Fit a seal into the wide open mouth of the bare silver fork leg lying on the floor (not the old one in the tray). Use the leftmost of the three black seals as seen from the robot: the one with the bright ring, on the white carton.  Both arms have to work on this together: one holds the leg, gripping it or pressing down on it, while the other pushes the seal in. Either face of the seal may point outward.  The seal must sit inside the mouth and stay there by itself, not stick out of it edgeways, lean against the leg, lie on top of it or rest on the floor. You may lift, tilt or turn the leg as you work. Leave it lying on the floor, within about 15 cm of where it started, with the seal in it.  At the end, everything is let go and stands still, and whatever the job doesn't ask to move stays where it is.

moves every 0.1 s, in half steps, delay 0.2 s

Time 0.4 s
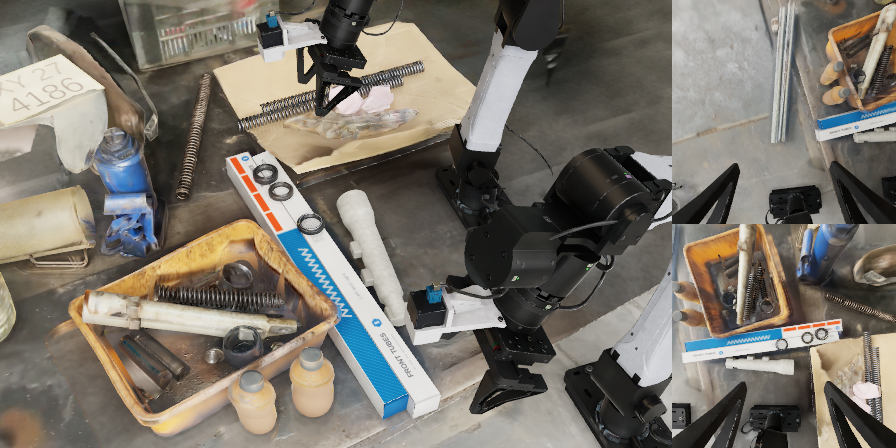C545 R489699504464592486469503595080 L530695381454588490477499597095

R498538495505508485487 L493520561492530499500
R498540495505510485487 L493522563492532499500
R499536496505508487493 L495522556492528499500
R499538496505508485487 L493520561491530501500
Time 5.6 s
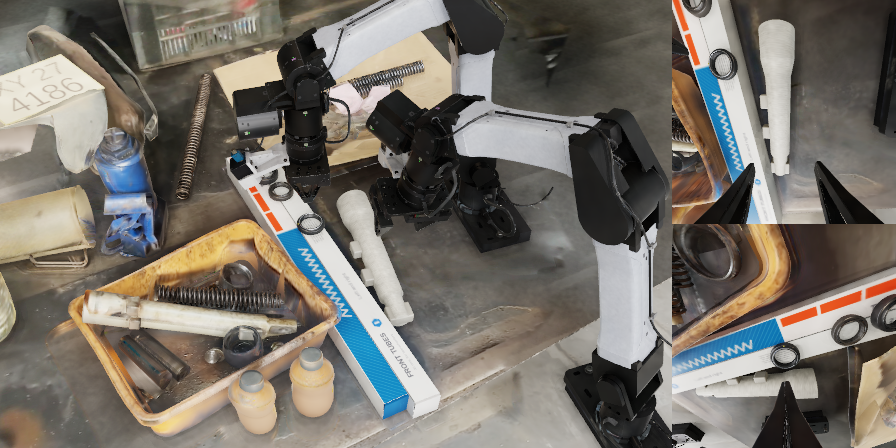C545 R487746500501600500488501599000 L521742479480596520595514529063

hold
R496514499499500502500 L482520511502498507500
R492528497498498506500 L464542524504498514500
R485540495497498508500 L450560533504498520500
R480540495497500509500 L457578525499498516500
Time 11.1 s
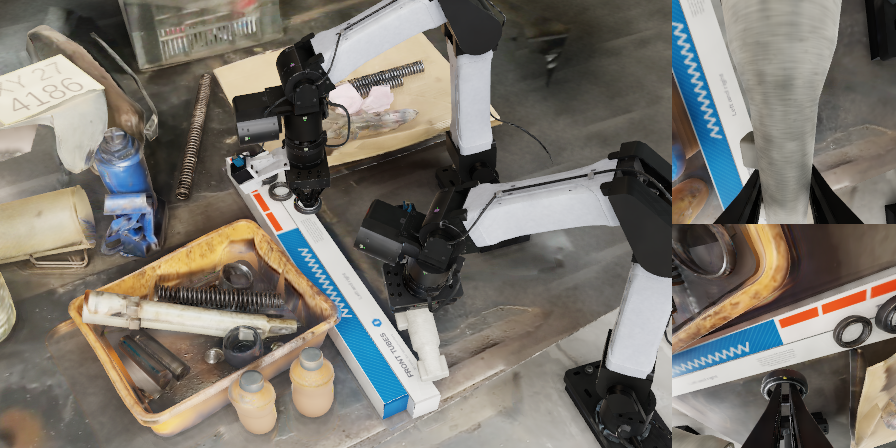C545 R487748501502600500488500599010 L526750448495591541598497517044

R504482499499500502513 L492400512550528515490
R504482501499500502513 L488400523549526517490
R502484501499500502513 L486406527548522515490
R502490501499500502513 L488414528544518513490
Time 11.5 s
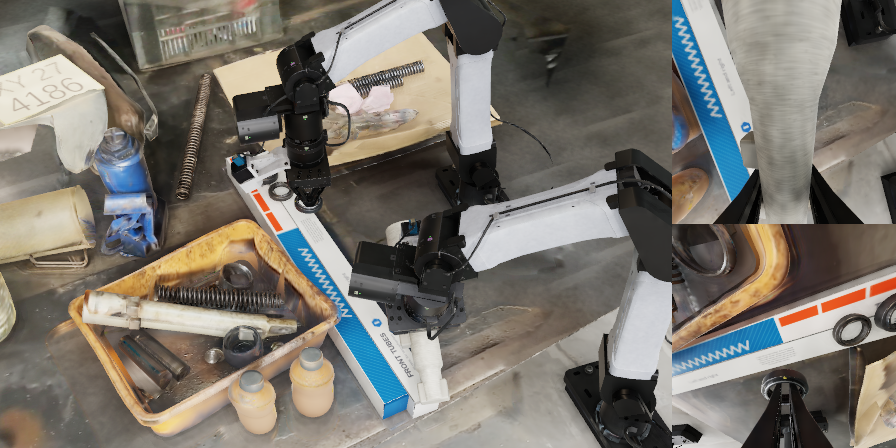C545 R488747501502600500488500599010 L527747441501588548599494510044

R502496501500500500513 L488420530543514511490
R502500501500500500513 L489426530542514508490
R500502500500500500513 L489426530540512507490
R500502500500500500513 L489426530540510507490
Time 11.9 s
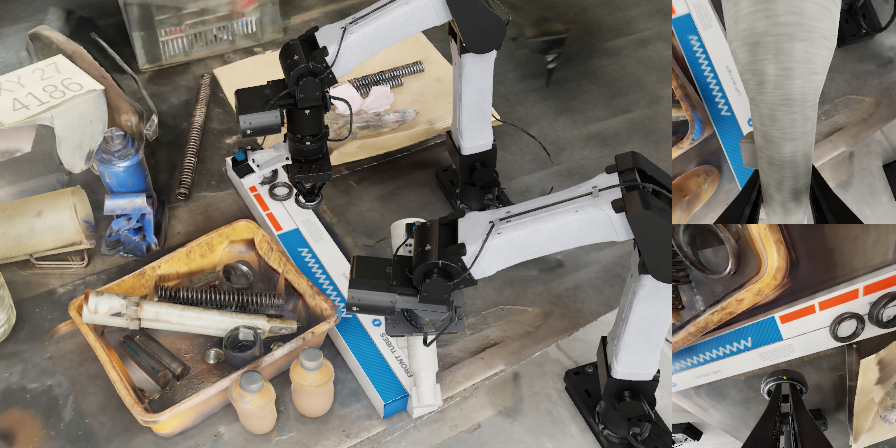C545 R488746501501600500488500599010 L527744437502585553600496503044

R500502500500500500513 L488426534540508507490
R500502500500500500513 L491428539538506507490
R500502500500500500513 L489430543538506507490
R500502500500500500513 L489432543536504506490
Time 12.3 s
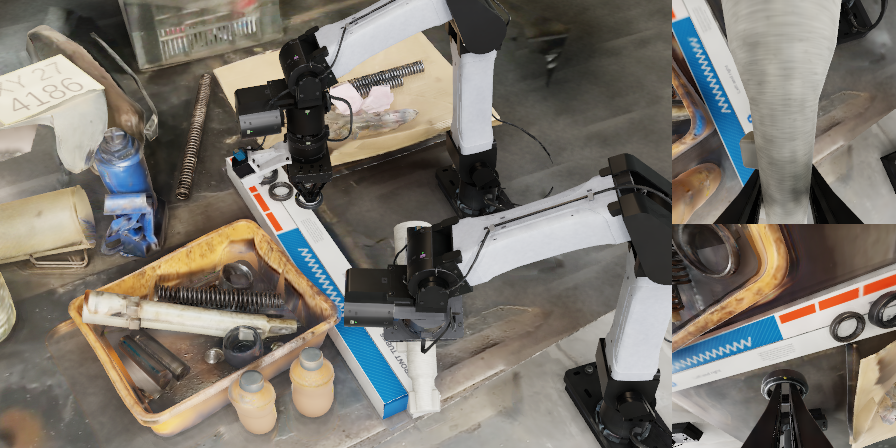C545 R488746501501600500488500599010 L526743435503584554600496501044

R500502500500500500513 L489432545536504506490
R500502500500500500513 L487432544536502506490
R500502500500500500513 L487432542536502506490
R500502500500500500513 L489438543536500506490
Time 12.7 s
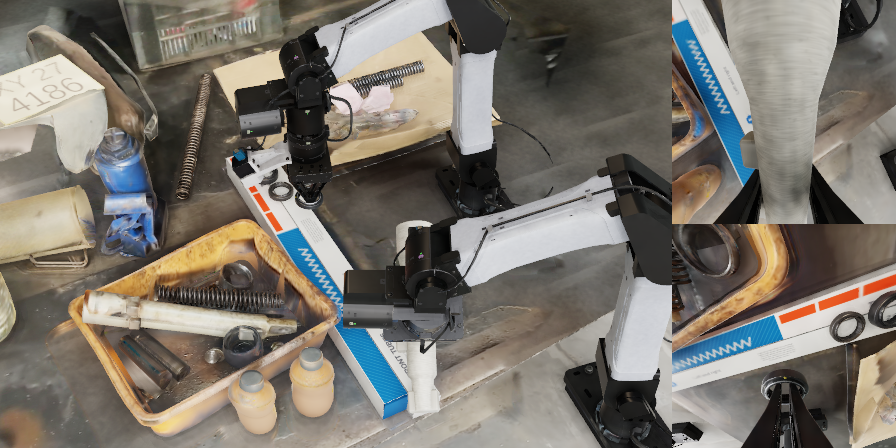C545 R488746501501600500488500599010 L526742435504584555600496499044

R500502500500500500513 L495450539533500503490
R500502500500500500513 L503464533527500501490
R500502500500500500513 L503470528523500500490
R500502500500500500513 L500474523518500502490
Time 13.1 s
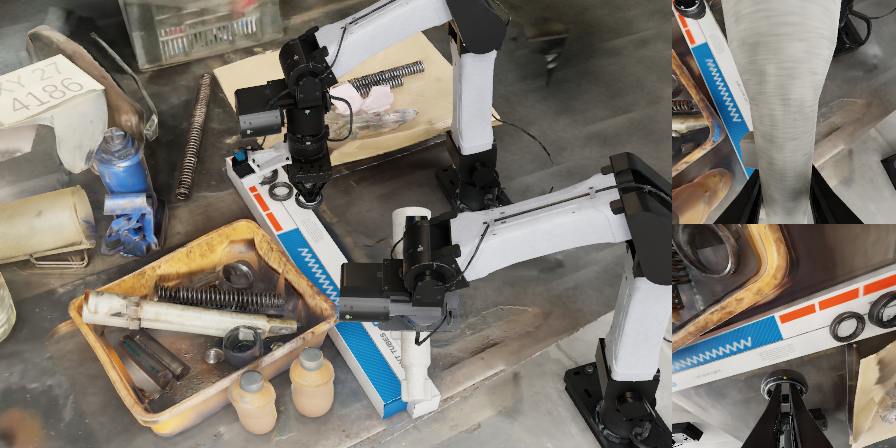C545 R488746501501600500488500599010 L525738438503580560600498498044

R500502500500500500513 L498478518516500503490
R500502500500500500513 L499482515511500504490
R500502500500500500513 L499486510508500503490
R500502500500500500513 L498490506
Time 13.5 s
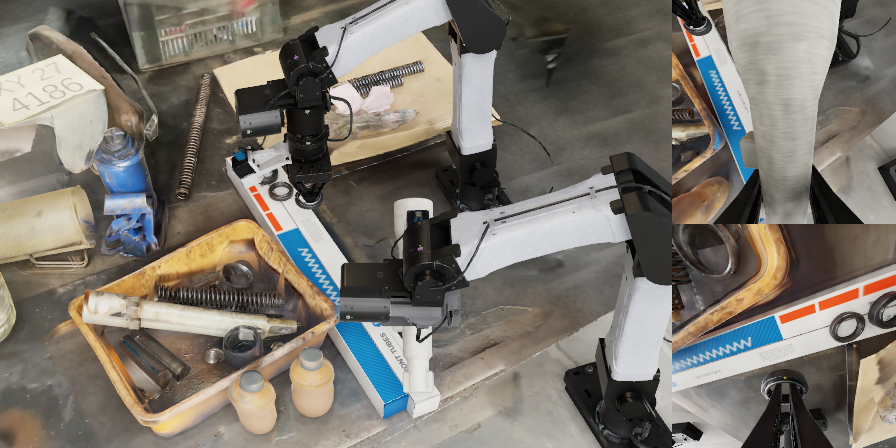C545 R488746501501600500488500599010 L525736440503575566600497498044

R502502501500500500513 L497496501
R502502501498500499513
R502500501499500497513
R500498500500502500513
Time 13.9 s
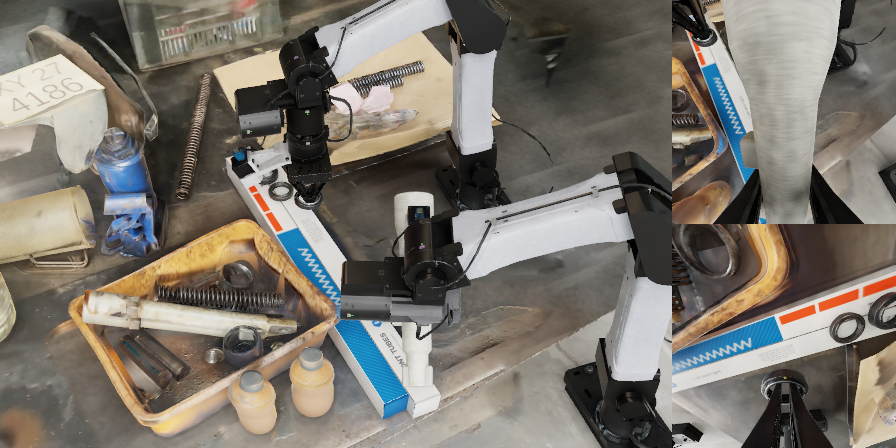C545 R488746501501600500488500599010 L525734441503574567600498498044

R501498498500500500513
R528470486487494502513
R555440475473488503513
R580416464462482506513
R593408458458478505513
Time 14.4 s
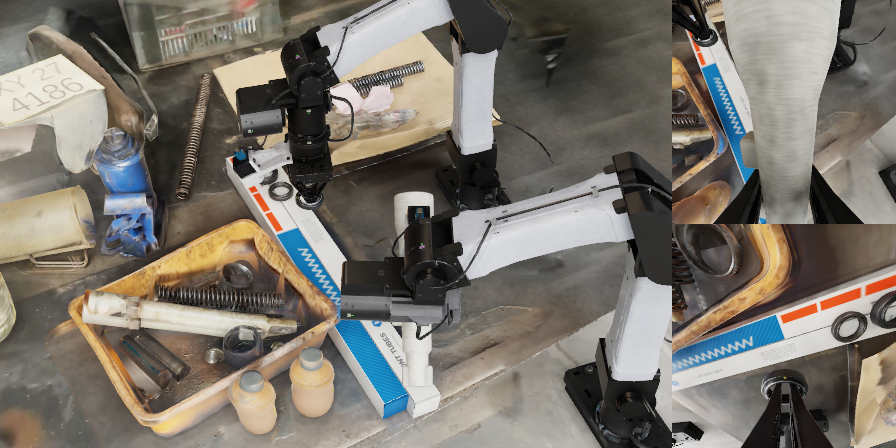C545 R489744500500600497487503599010 L525734441503574567600498498044

R598416456458474498513
R601422455458472494513
R602422455456472493513
R601414455455472497513
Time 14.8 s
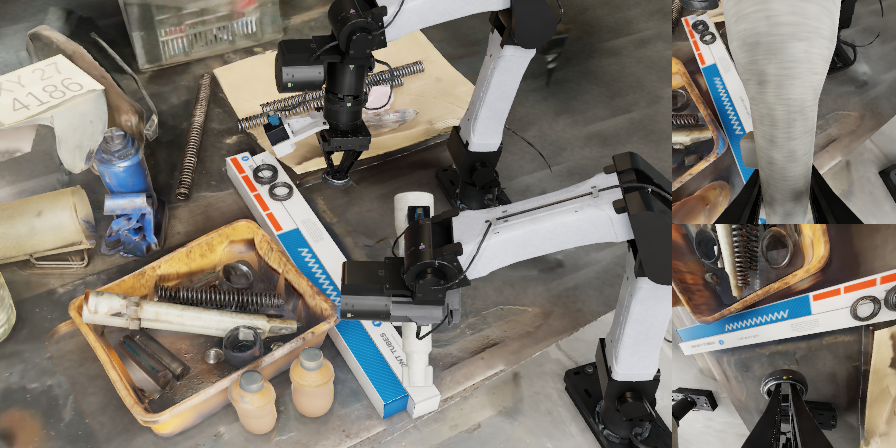C545 R502727493493597475475523594010 L525734441503574567600498498044

R594414448456474499513
R589414440455476501513
R568440439464480500513
R551462444473484497513
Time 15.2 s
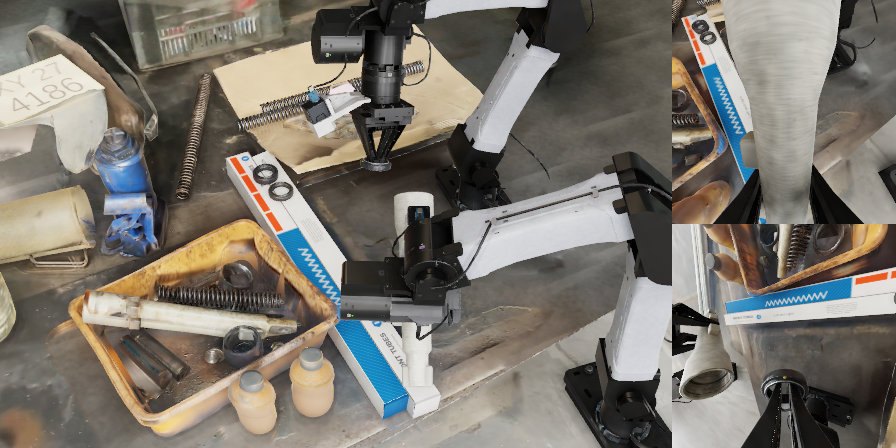C545 R516715487495589455465540585010 L525734441503574567600498498044

R532478452480490495513
R520486460485496495513
R510490472488498498513
R505494474490500499513
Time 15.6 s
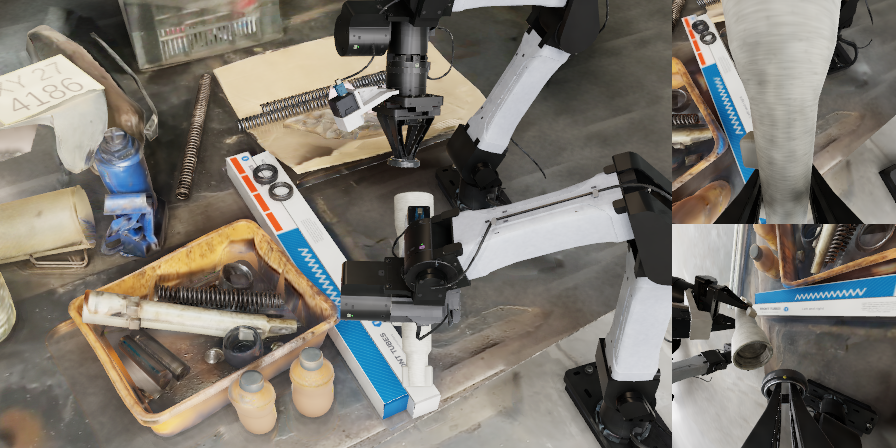C545 R524711480499585447459548577010 L525734441503574567600498498044

R502498475492500499513
R504500472492498497513
R504498472492498499513
R501498473492500499513
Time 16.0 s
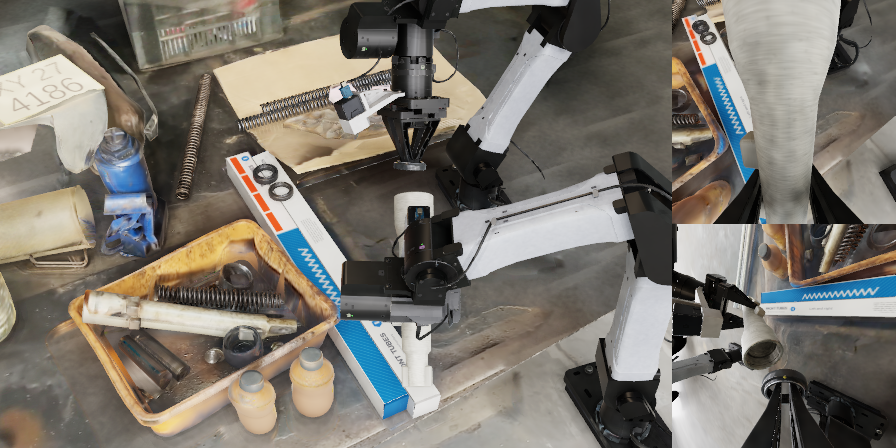C545 R525710478500584445458550576010 L525734441503574567600498498044

R499498478492500499513
R498498482494500500513
R496498486494500500513
R496498488496500501513
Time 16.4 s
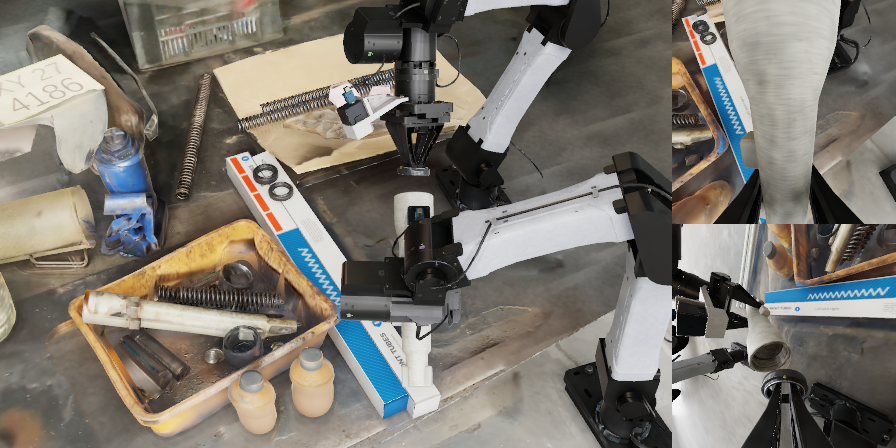C545 R526711476500583444458551575010 L525734441503574567600498498044

R498498489496500501513
R498498489496498499513
R497498490496498499513
R498498495496500499513
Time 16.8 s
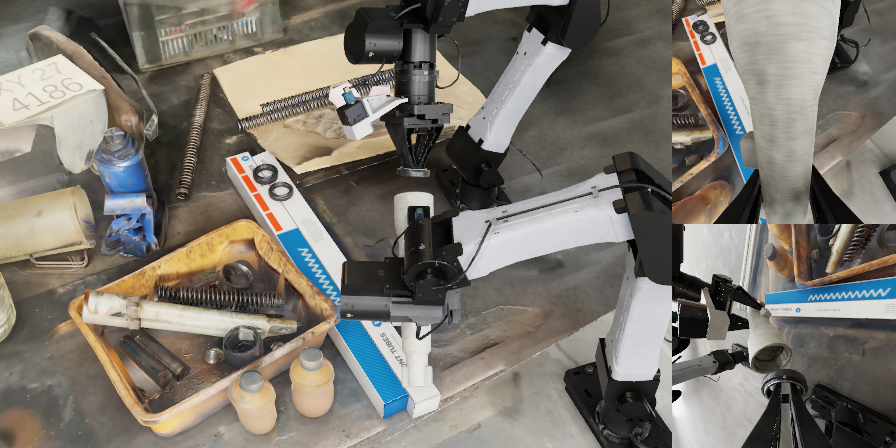C545 R526711475500582443458551575010 L525734441503574567600498498044

R497500497498500499513
R499500497500500500513
R498502499501500498513
R500502500501500498513
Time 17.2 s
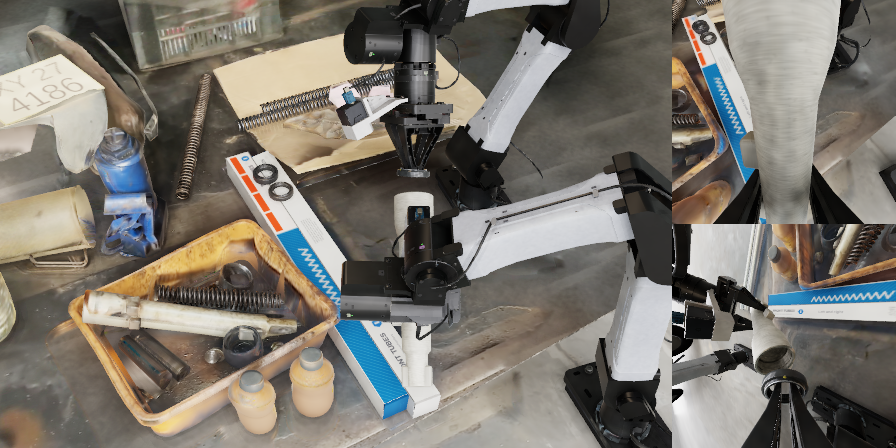C545 R526710474500581442458553574010 L525734441503574567600498498044

R500502500501500498513
R499500502500500500513
R501500503500500500513
R499510496496496499513
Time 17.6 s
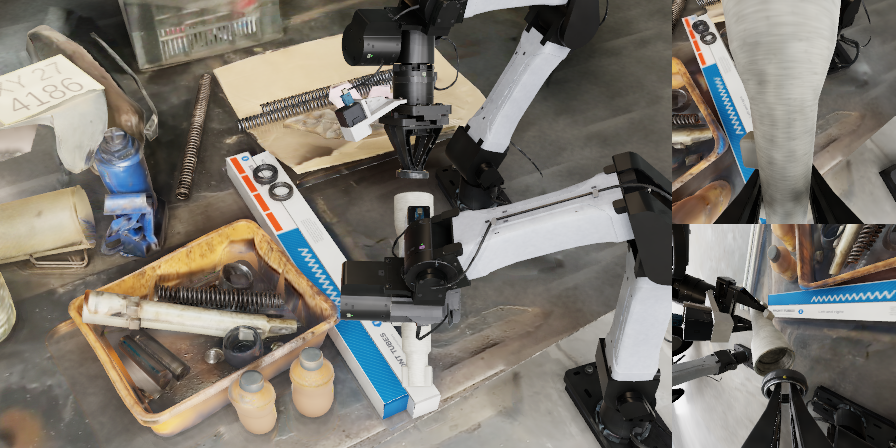C545 R525710474500581442458553574010 L525734441503574567600498498044

R500520489492492497513
R497524484492494497513
R494520481496498499513
R492510480497498503513
R496508482499498504513
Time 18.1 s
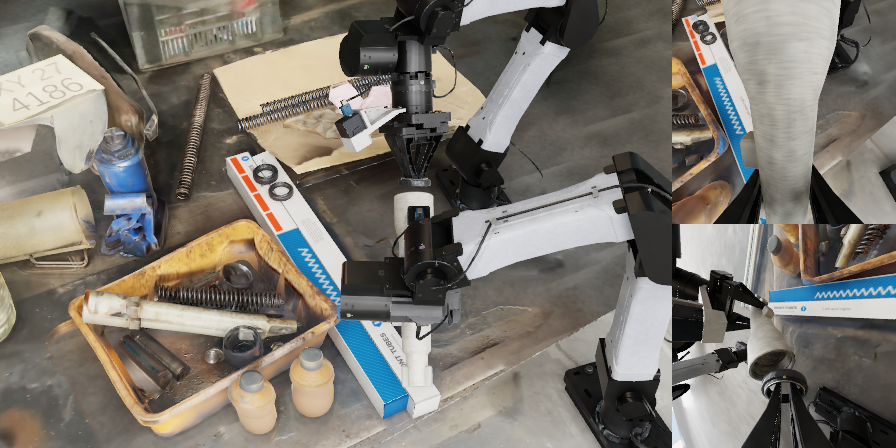C545 R526714473504580441459556572010 L525734441503574567600498498044

R496506486501496504513
R497506490502494505513
R496502492502486513513
R496500494504478520513
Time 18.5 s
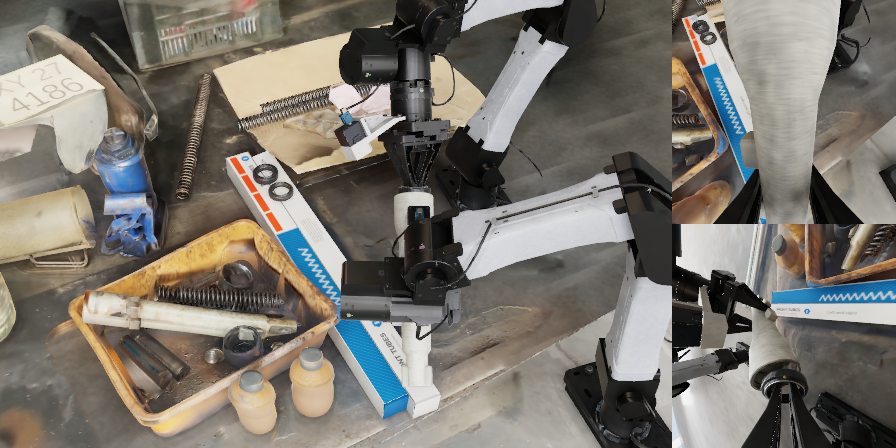C545 R526715470505579440457556570010 L525734441503574567600498498044

R494494492503468528513
R493490491503464533513
R491486488502460537513
R490482486501460540513
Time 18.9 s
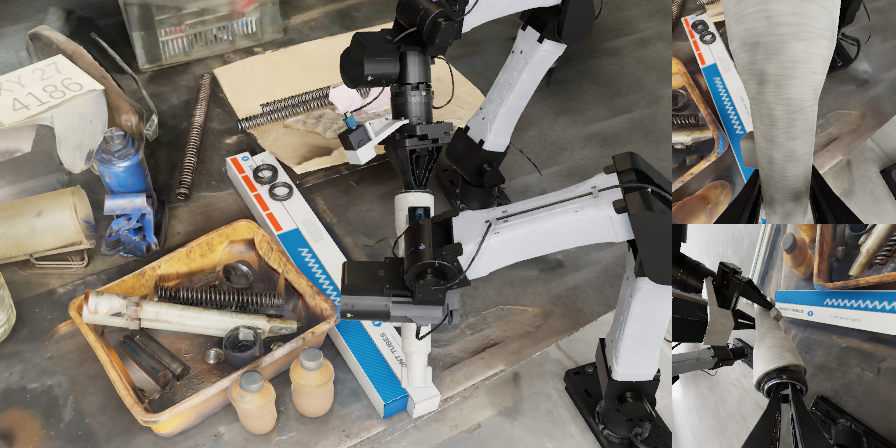C545 R526715469506580440447553566010 L525735441503574567600499498044

R489484483499458540513
R490484480496458541513
R492484474488460536513 L501498504
R494482468479462535513 L501498504
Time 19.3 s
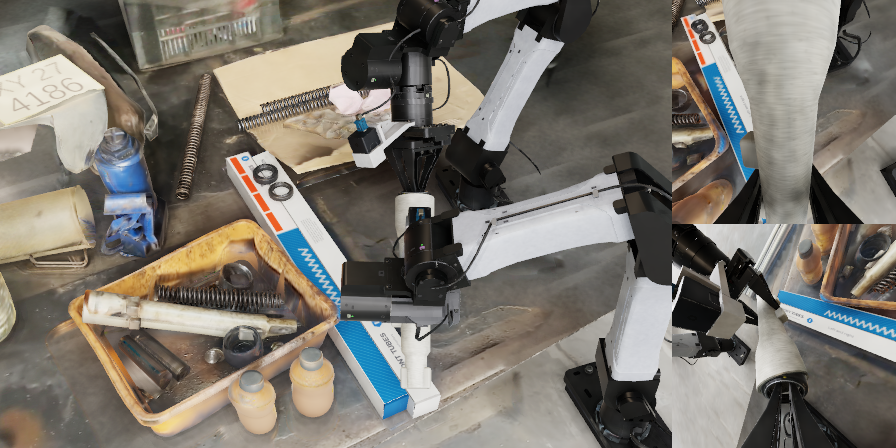C545 R526715467504582443427542554010 L525735440502575567600499497044

R496480463465466532513 L501498504
R499480460452468530513
R499480466445474525513
R500482470442478520513
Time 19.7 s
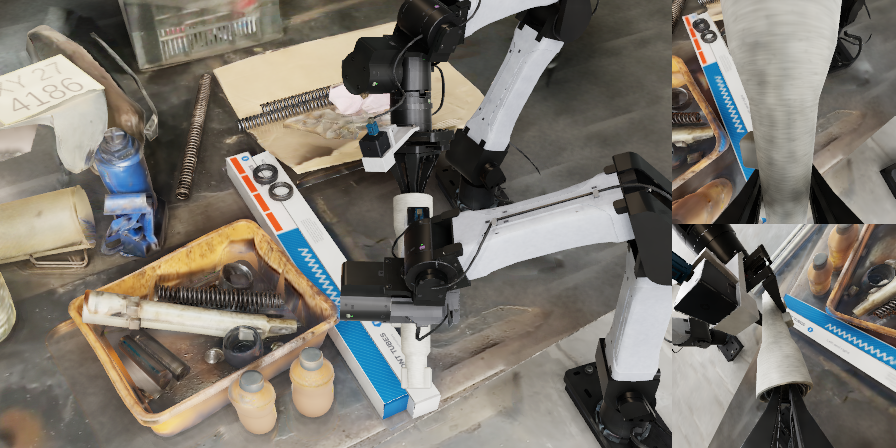C545 R525716465503579438417536542010 L525735440502575567600499498044

R502484475452482515507
R502488482464486513507
R503492486473490510507
R504496489478492507507 L501498504
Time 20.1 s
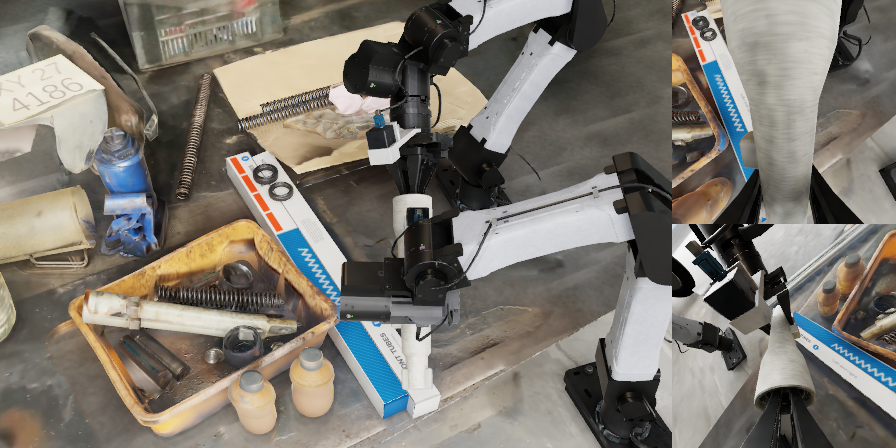C545 R525717463501564423413538530010 L525735440502575566600498499044

R503496491485494505507 L502498505
R505498493490494503500 L502498505
R505502493495494502500 L502496507
R505500493495494502500 L502496507
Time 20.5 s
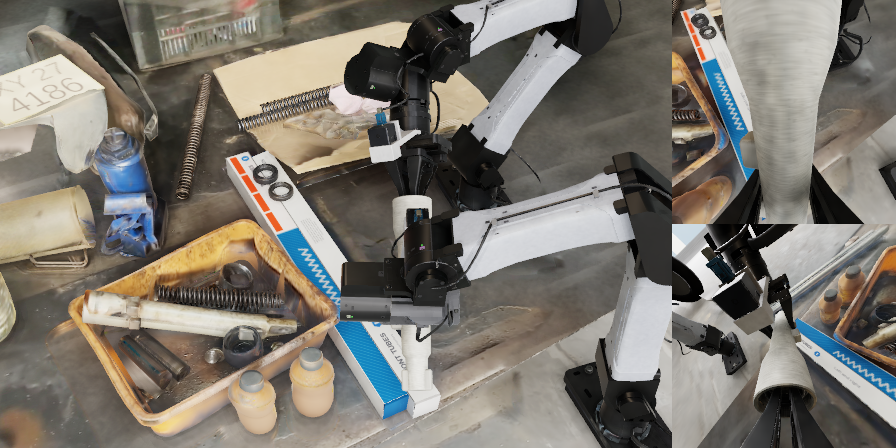C545 R524717463501559419412538527010 L525735440502576565600498499044

R505500493495496502500 L502496507
R505500493495496502500 L502496507
R505500493496496501500 L502496507
R506500494496494501500 L502496505
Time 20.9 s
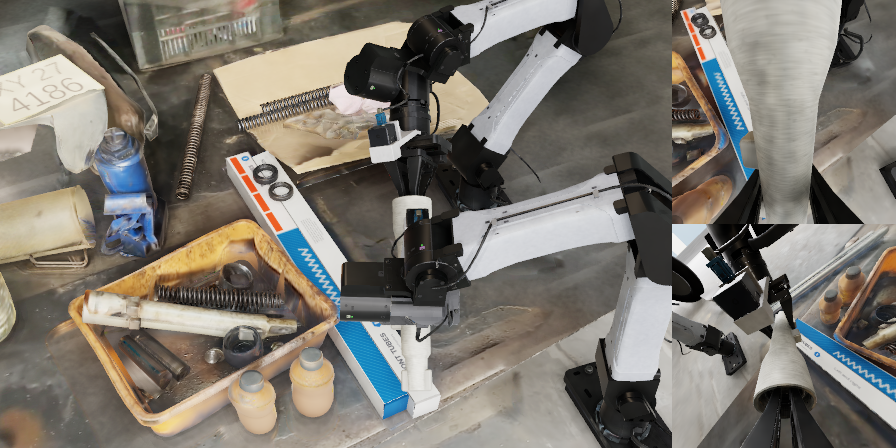C545 R524718463500558419411538527010 L525735440502576565600498499044

R506500494496494501500 L502496505
R506500494496496499500 L502496505
R504500495 L502496505
R504500495 L502496505
R504500495 L502496505
R504498495 L502496505
R504498495 L502496505
R506498496 L502496505
R504498495496496501494 L502496505
R503498497496496501494 L502496505
R503498499497498501500 L502496507
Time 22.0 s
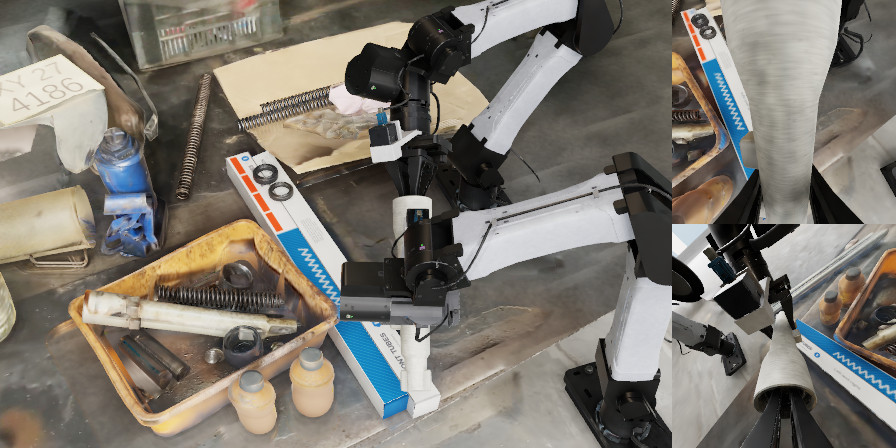C545 R525718462500558418411538526009 L525735440502576565600499499044

R499498502497500503505 L502496505
R500496506496502505505 L502496505
R499494510495504507500 L502496505
R500500500500500500500 L500500500500500500490
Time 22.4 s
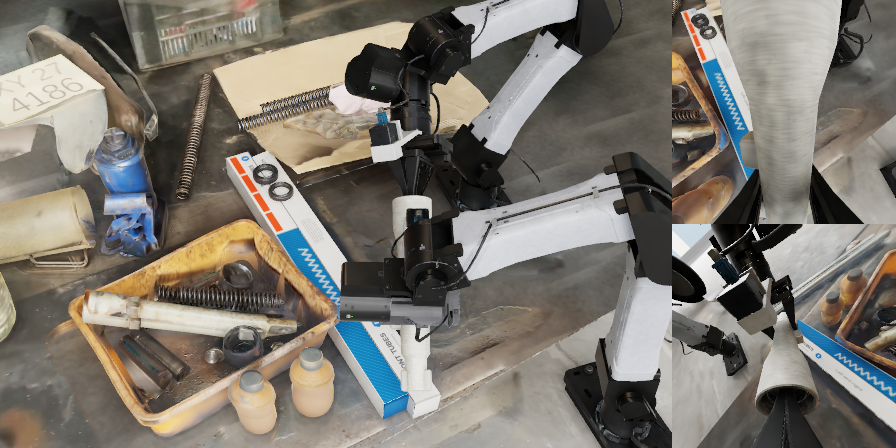C545 R525717462501557418411538525001 L525735440502576565600499499044

R500500500500500500500 L500500500
hold
hold
hold
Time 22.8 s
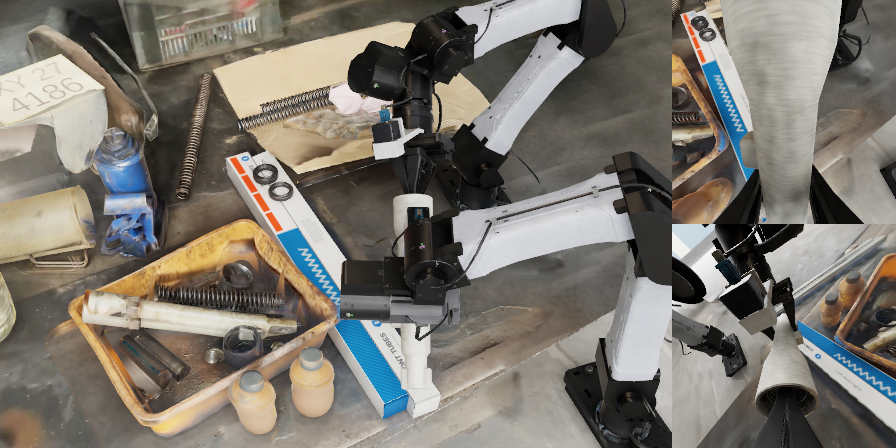C545 R525717463500556417411537526001 L525735440502575566600499498044

R497496501
R499494504499502504500
R498494506498504506500
R497492509498506506500
R498492512497506508500
R497490516497510509500
R497490520496512511500 L498502495
R495486526495514515500 L498504495
R494484530494516517500 L499504496
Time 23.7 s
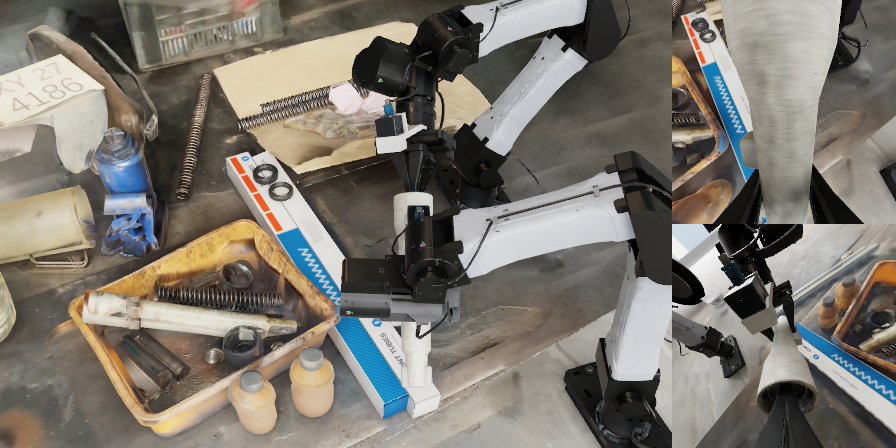C545 R525716464496554416410535527001 L525735441502575566600499498044

R494480536498520523500 L499504496
R497478539505522527500 L501504496
R494480549515526529500 L501504496
R485484561527534526500 L501504496
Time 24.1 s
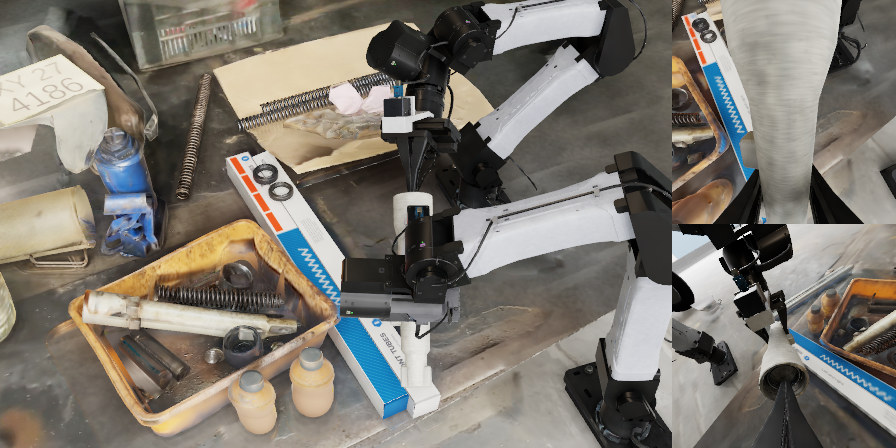C545 R525712468483550415409526533001 L525735441502575566600499498044

R464494572534540512507 L501504496
R449498580537544502507 L501504496
R441510583537544492509 L496512524490494503490
R442520581536540483506 L490522552482488504490
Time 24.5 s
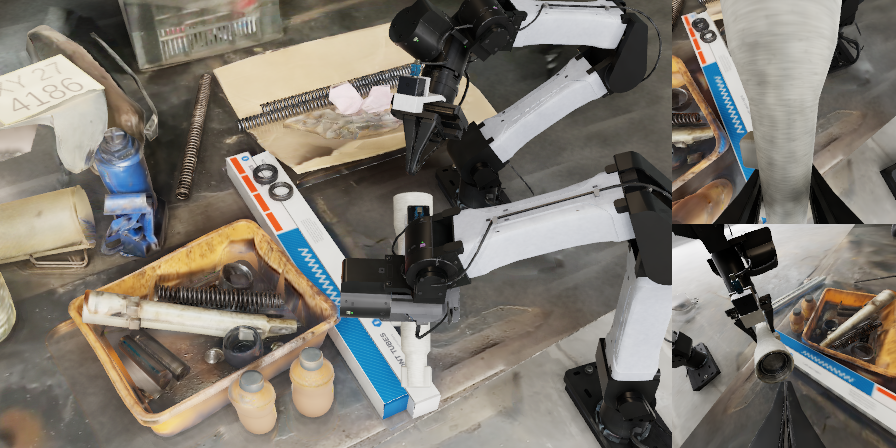C545 R522709476466553423413513547005 L525735441502575566600499498044

R461518563528528486500 L489520551479488505490
R465516564526528486506 L476522555474482508490
R465516570529528485506 L463528553471474511490
R470510562525526488500 L456526535472474514490
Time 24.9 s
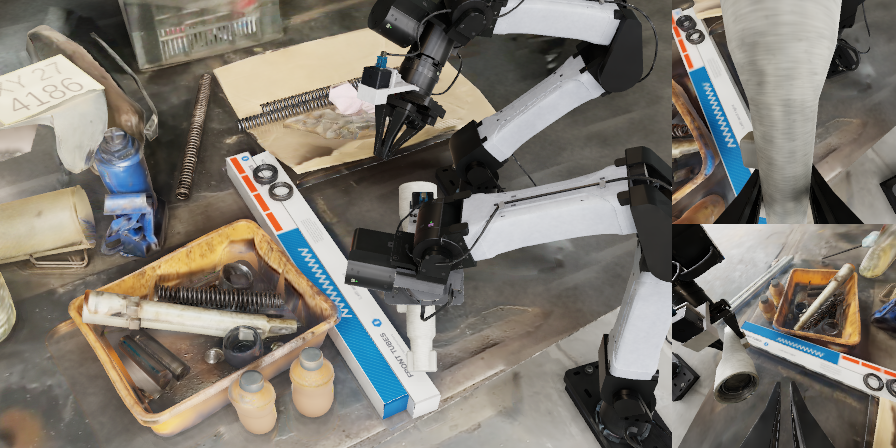C545 R513711486458566437424513564013 L528737449504578563600497498044

R466514568527526484507 L451526544471472517490
R467518575527528482507 L446526551468470519490
R472512569524524485500 L440524538471472522490
R471518572525524483506 L436526550471472524490
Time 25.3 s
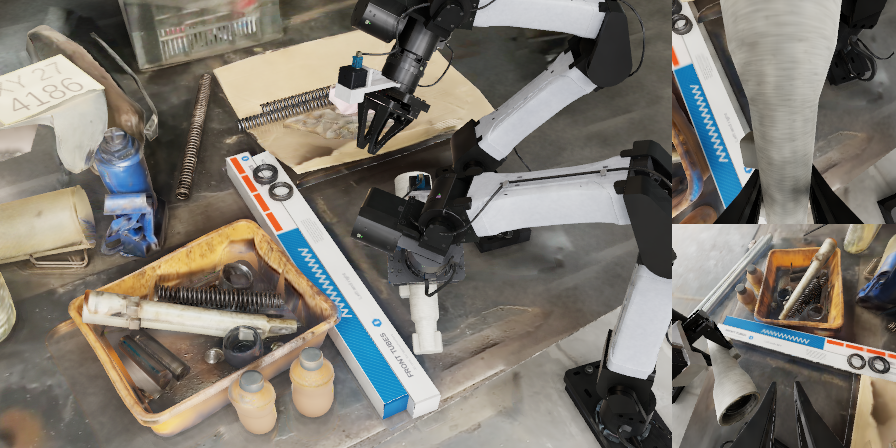C545 R507714495457576451436513576024 L528740459499585553600497506044

R473520577526526479506 L425526557467468527490
R476510570524524485500 L416516547472470531490
R478514575526524481507 L410516558476470534490
R480518582527524478506 L409520561474470538490
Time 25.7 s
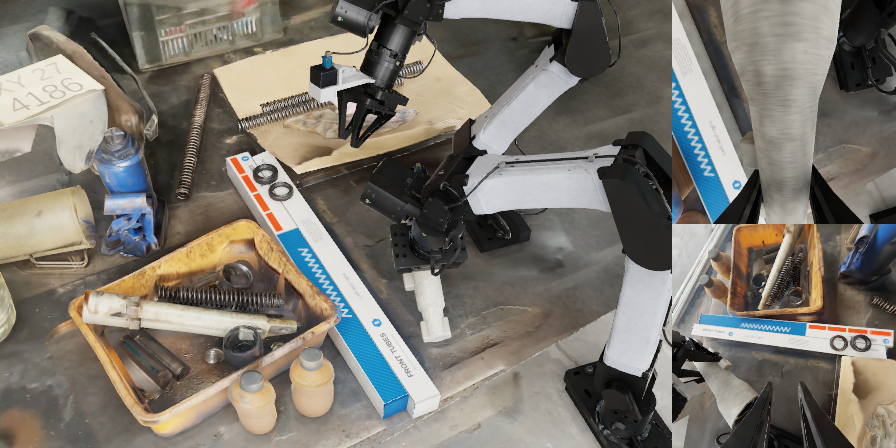C545 R502718503461583460446514583029 L530746466499591542599496511044

R484516577524522481500 L407516554476470538490
R487520580525522477505 L412524552480472540490
R493522587526524475505 L414528546482474540490
R493516580523520476500 L415522538484476539490
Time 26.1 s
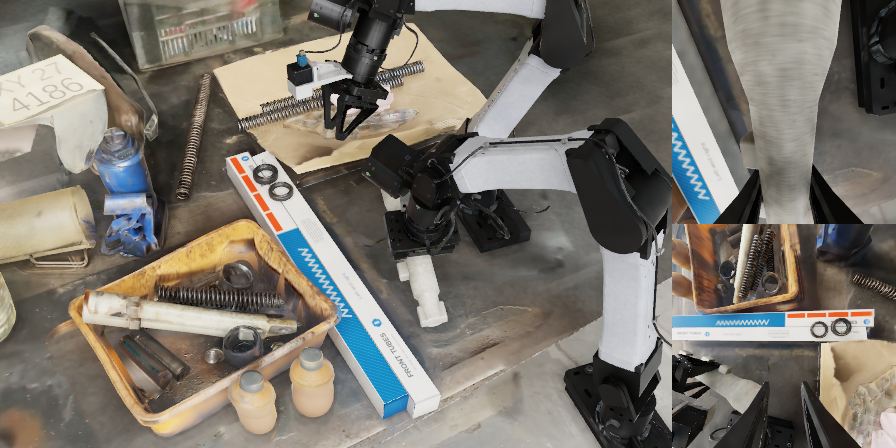C545 R497723514467590472457512590037 L528753476495595530598500518044

R500522585522520474500 L410522534488478540490
R503522588523520472500 L413518531492480542490
R507520583520518473500 L414510529494482542490
R508522581521518471500 L415510530494484542490
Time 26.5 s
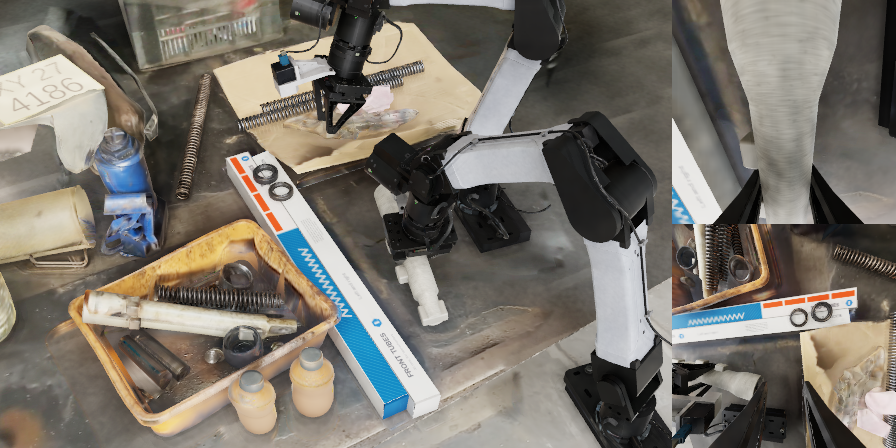C545 R494727525476595482469510595040 L527760479492597523597502523044

R512518576520516473500 L419508527493484540490
R510516574520516473500 L420506523493486540490
R514510564517514476500 L421502521495486539490
R515506554515512480500 L421492519497488539490
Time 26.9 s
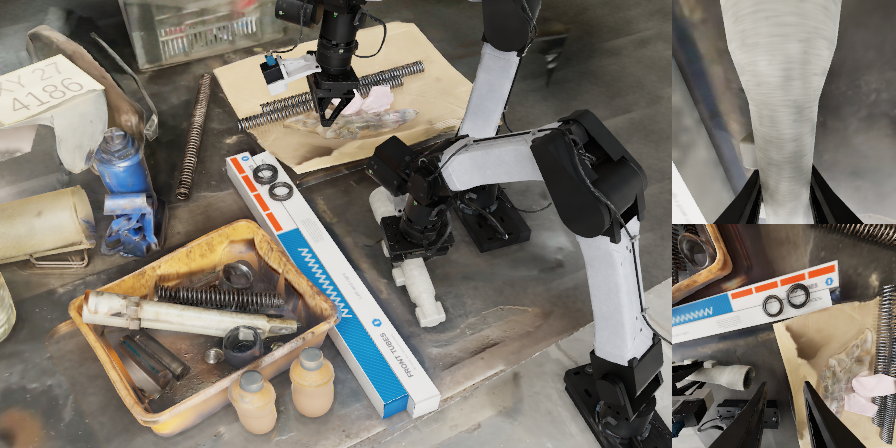C545 R493731534485598488477508597040 L527764481490597522597504525044

R518504546513510481500 L422484517497488539490
R517502542512510483500 L423484515495488539490
R517502538510508482500 L426484512496490537490
R515500535510508484500 L426484512496490537490
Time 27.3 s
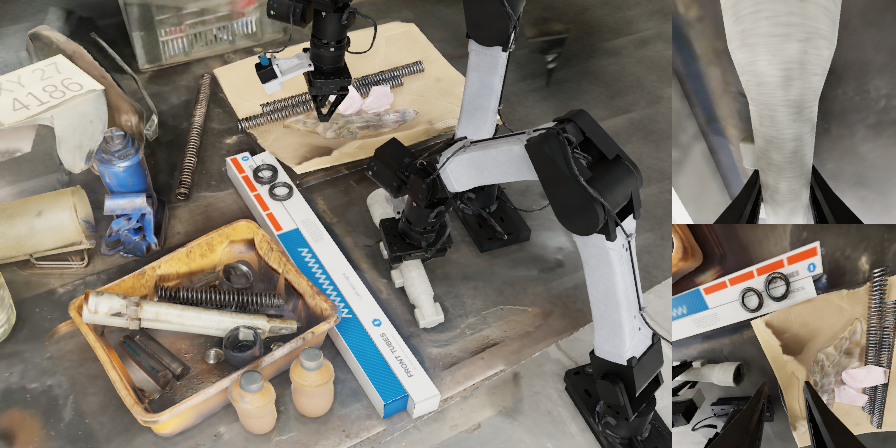C545 R493734541492599493482505598040 L526765482489597522596505526044

R516500533510508484500 L426484512496490537490
R518500534510508484500 L430484512496490535490
R519498532510508484500 L438484508495490532490
R519496526509508486500 L451486500495492526490
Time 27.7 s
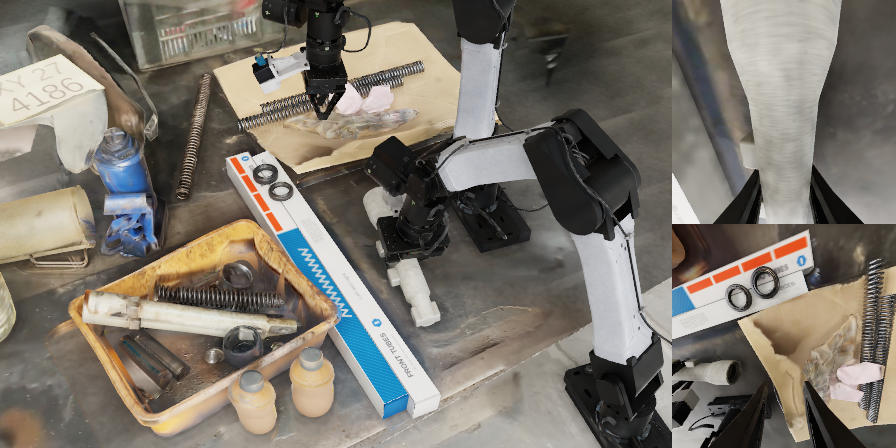C545 R492735544495600495484504599040 L524765483486597521596508527044

R518494521508506488500 L464492494493494519490
R519492517508506490500 L474496489493494514490
R518492515506506489500 L482498490492496510490
R518492515506506489500 L488500492495498507490
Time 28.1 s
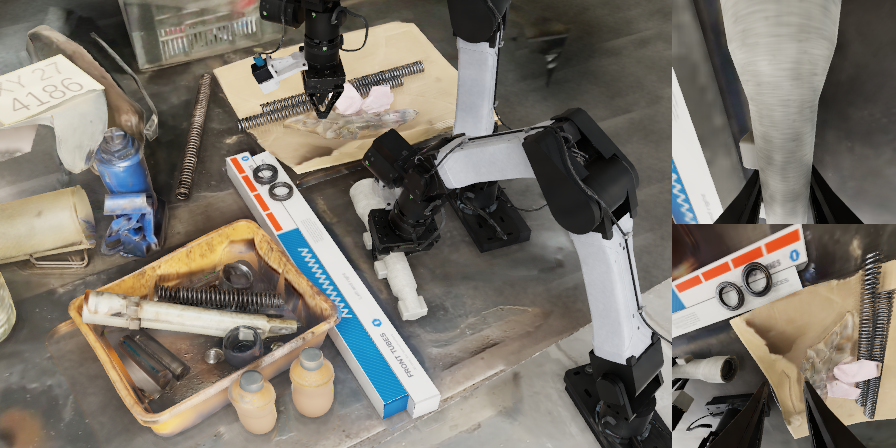C545 R492736546497600496486503599040 L518764485477595521594517529044

R518492515505506491500 L493500495
R517494512505504493500
R513498506504502495500
R508498503
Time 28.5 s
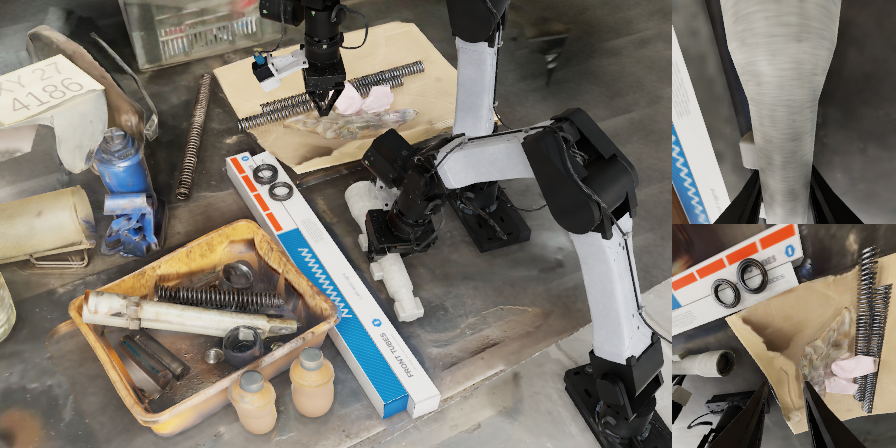C545 R494735547499600498488502599040 L517764484473594519593521529044

hold
hold
hold
hold
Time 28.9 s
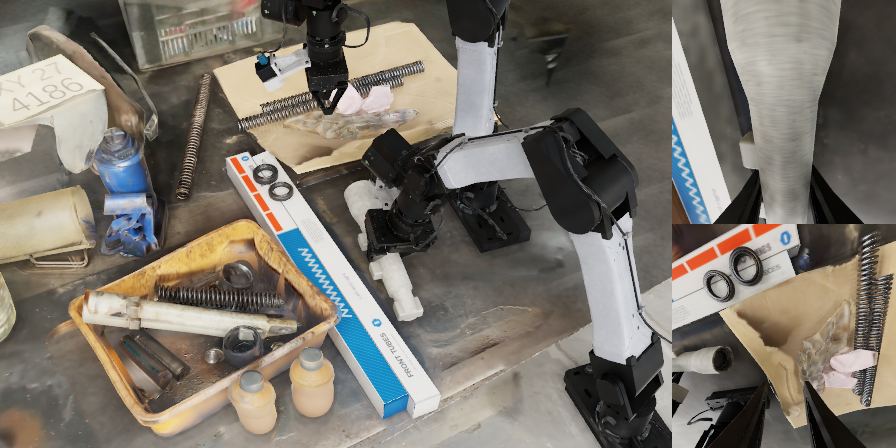C545 R495735548501600499488501599040 L517764484473594519593521530044

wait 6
L503510499499500497490
L503520499497500497490
L503524499495500496490
L503528497495498496490
L503524497496498494490
L501518498
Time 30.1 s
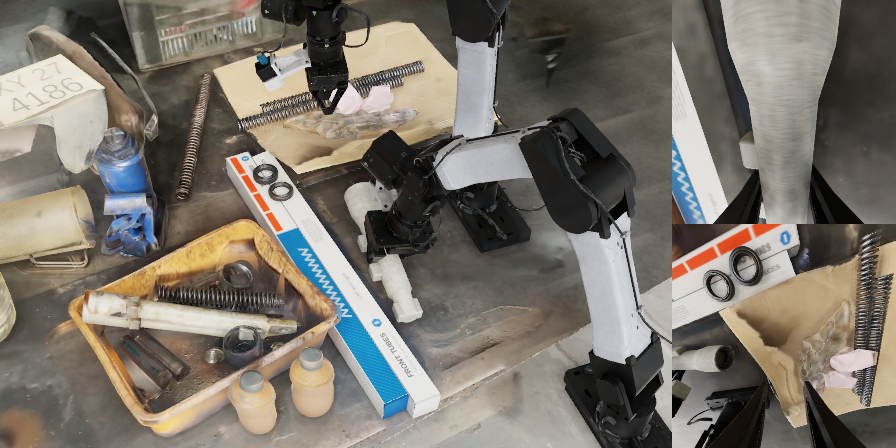C545 R495735548501600499488501599040 L517766484474595518594520529044

L500512500
L500510500
L500510500497498497520
L500510500497500497520
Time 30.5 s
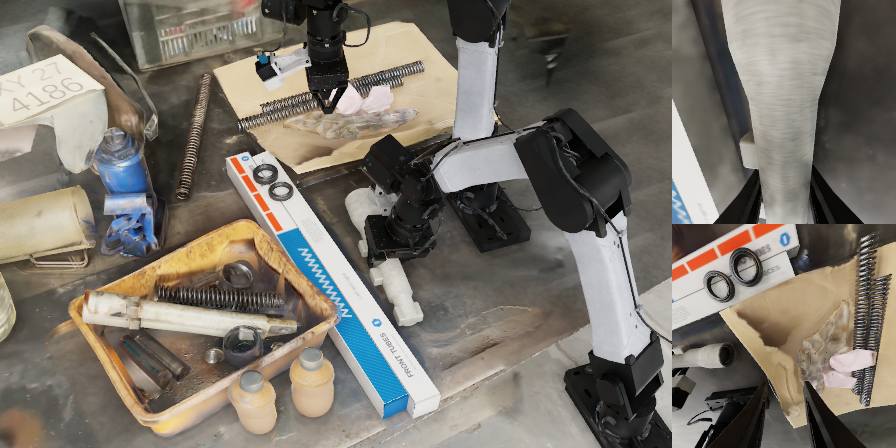C545 R495735548501600499488501599040 L517767484475595517594520529044

L500510500497500497519
L519526481491498490500
L529536470486498487500
L530538468484498486500
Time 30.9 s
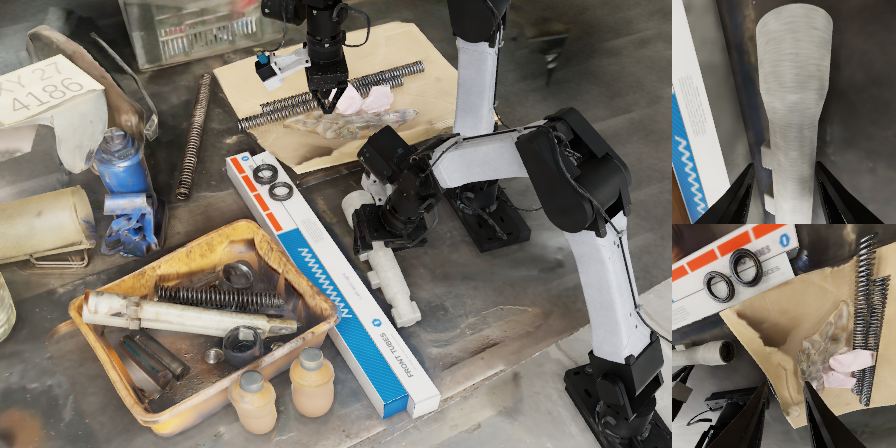C545 R495735548501600500488501599040 L513764488470592523593523530063

L528536467486498487500
L535502466488498487500
L537464466491500490500
L535422472496500494500
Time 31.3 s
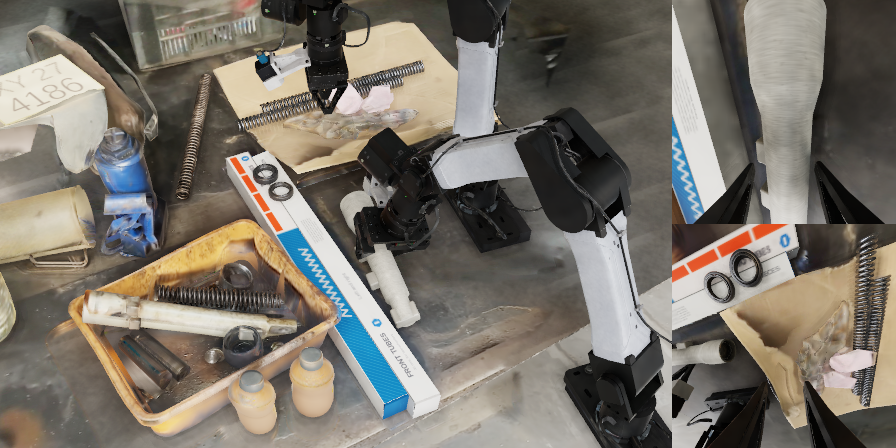C545 R495735548501600499488501599040 L516766486473594519593521529063

L531388479
L529372485
L527372488
L520410490
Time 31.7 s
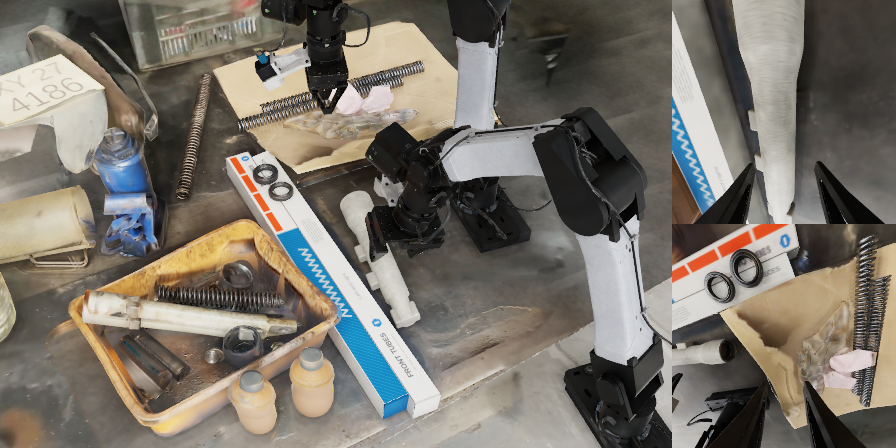C545 R495735548500600499488501599040 L520758481476596516594518529064

L515446493
L510474495
L504480499
L501478504
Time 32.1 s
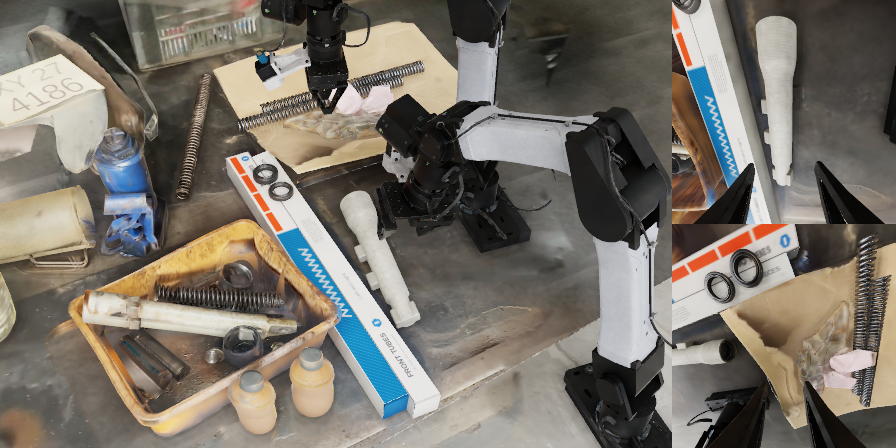C545 R495735548500600499488501599040 L523746480476596517594519529064

L498478506
L497478508504500506500
L496480505504500506500
L497484503
